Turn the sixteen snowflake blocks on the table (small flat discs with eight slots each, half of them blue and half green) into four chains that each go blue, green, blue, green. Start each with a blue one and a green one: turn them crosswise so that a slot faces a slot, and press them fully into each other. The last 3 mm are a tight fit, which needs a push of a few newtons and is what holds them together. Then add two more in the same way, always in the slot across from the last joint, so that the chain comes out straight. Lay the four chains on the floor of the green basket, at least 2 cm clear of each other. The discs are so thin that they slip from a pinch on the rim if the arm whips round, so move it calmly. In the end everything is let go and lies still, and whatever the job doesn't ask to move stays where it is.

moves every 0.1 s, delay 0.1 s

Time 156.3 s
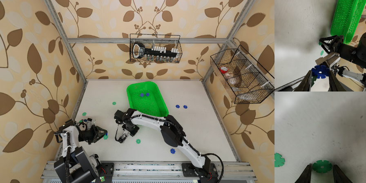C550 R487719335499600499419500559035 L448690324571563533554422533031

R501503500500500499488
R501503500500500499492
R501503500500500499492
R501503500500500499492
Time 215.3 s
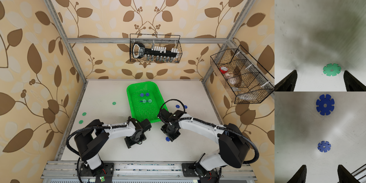C550 R547708325501600500557500418054 L493718318500600499590500544083

R502516501501507502500
R502513502501505501500
R502512502501503500500
R503513501
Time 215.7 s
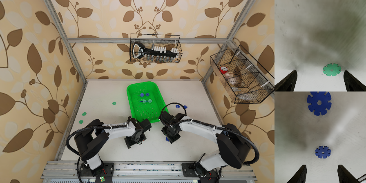C550 R547712325498600501552502415054 L493718318500600499590500544083

R504513501
R504513500
R505513500499502497500
R505513500499502497500
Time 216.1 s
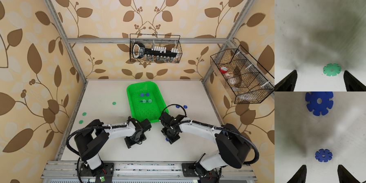C550 R547715325497600502551504414054 L493718318500600499590500544083

R505511500499501497500
R506509499498501496500
R506508499498501496500
R506508499498501496500
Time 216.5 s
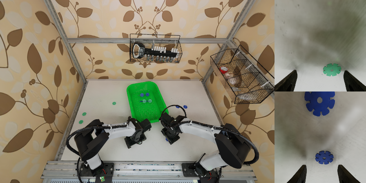C550 R547716325496600503551505414054 L493718318500600499590500544083

R506508499498501496500
R506507499498501496500
R505504499499501497500
R504502500
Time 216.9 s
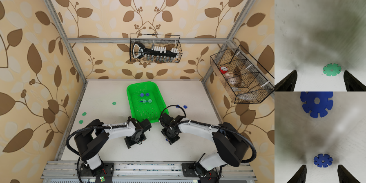C550 R547718324498600501551502414054 L493718318500600499590500544083

R503500500
R502500500
hold
hold
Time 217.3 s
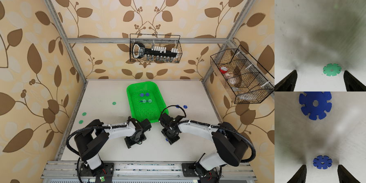C550 R548718325499600501550502414054 L493718318500600499590500544083

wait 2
R501501500
R501502500 L500501500
R501503500 L500502500
R500504501 L501503500
R500504501 L501504501
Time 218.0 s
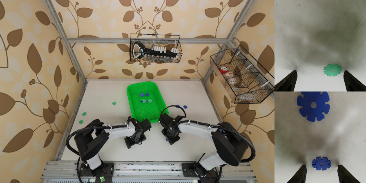C550 R548718324500600501550501413054 L493718318500600499590501544083

R499504502 L502505501
R499504502 L502506501
R498504503 L502506501
R498504503 L502504502
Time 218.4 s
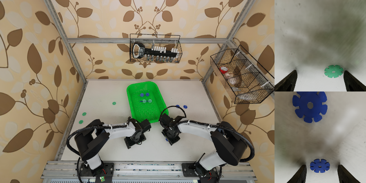C550 R549719324500600500550500413054 L493719318499600499590501544083

R498504503 L502504502
R498504503 L502503502
R499504502 L502503502
R499504502 L502504502
R499504502 L502503502
R499504502 L502503502
R499504502 L502504501
R499504502 L502504501
R499504502 L502503502
R499504502 L502503502
R499504502 L502503502
R499504502 L502503501
R499504502 L502503501
R499504502 L502503501
R499504502500500501492 L502503502500500499492
R499504502500500501492 L502503502500501499492
R499504502500500501484 L503503502501501499484
R498504502500500501484 L503503501501501499484
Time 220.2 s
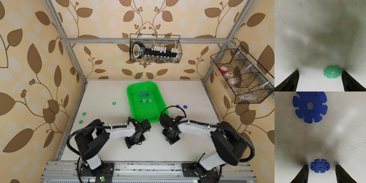C550 R549719324500600500550500413044 L492719318499600499590501544073

R498504501500500501484 L503503501500500499484
R498504501500500501486 L502503501500500499484
R498504501500500501488 L502503501500500499484
R498504501500500501492 L502503501500500499484
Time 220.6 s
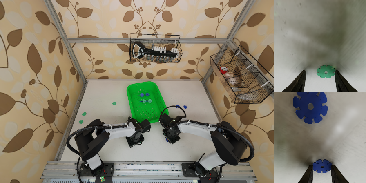C550 R549719324500600500550500413031 L492719318499600499590501544046

R498504501500500501492 L503503501500500499484
R498504501500500501492 L503503501500500499484
R498504501 L503503501500500499485
R498504501 L502503501500500499489
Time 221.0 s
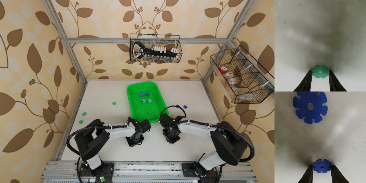C550 R549719324500600500550500413031 L492719318499600499590501544031

R498504501 L502503501500500499492
R498504501 L503503501500500499492
R498504501 L503503501
R498504501 L503503501
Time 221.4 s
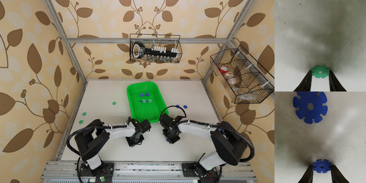C550 R549719324500600500550500413031 L492719318499600499590501544031

R498500501 L503500501
R498497501 L503497501
R498494501 L502494501
R498491501 L503491501
R495483501502498503490 L502483501501500497490
R492474501504497505490 L500475499502500496490
R485466500509494510490 L497463503505499490490
R478459500514491515490 L494454505507499484490
R471460497516488519490 L493452509508499480490
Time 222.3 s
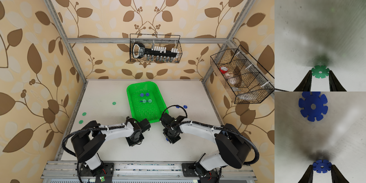C550 R547713325494600507551509415031 L493712319507600504589492545031

R469467494516487519490 L493455512508500479490
R467472494515486520490 L501459516508501478490
R463472496516486521490 L507460518509502477490
R460470498518486522490 L515460520510502476490
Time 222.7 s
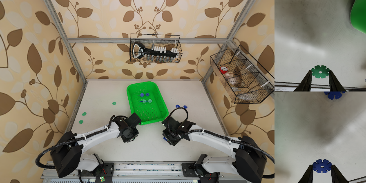C550 R541707322480596518557526423031 L489702323523596512584473547031

R457469498519486523490 L521460520510503475490
R455468500519486524490 L527460521511503474490
R455467501520486524490 L531460522512502473490
R453465503521486525490 L535461521513502472490
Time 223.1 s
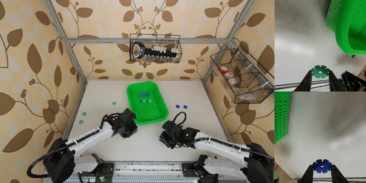C550 R533703319462588527560546435031 L493695330542589520577454545031

R452462504521486526490 L538460521514502471490
R462465506517489522490 L531464517511501477490
R462463508517490521490 L532464516511501479490
R462462508516490521490 L532465514510500481490
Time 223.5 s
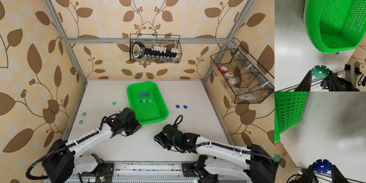C550 R524700319445576534558564449031 L502690335558576528565436540031

R462463506515489520490 L532469512509500482490
R469467504512491517490 L525475508507501485490
R472469505510493513490 L521480505506501489490
R475471506508494511490 L519481503505501491490
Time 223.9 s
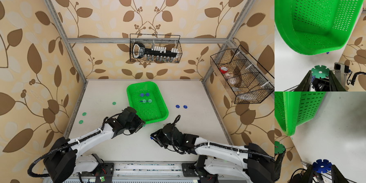C550 R518697321437568537553573458031 L507687337565569532558428538031

R476472507507495510490 L519482501505502492490
R476469508507495510490 L516483502505501493490
R476465509507496511490 L513482504505500494490
R478462510507496511490 L510484502504500494490
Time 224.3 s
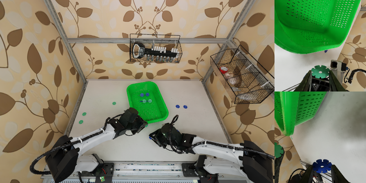C550 R517698321437569536555572458031 L511688336567568531557427537031

R480463510507496511490 L508485500504500494490
R482464510506496510490 L507485499505500494490
R484466511506496510490 L507485498505500495490
R484467509506496509490 L507482500505500494490
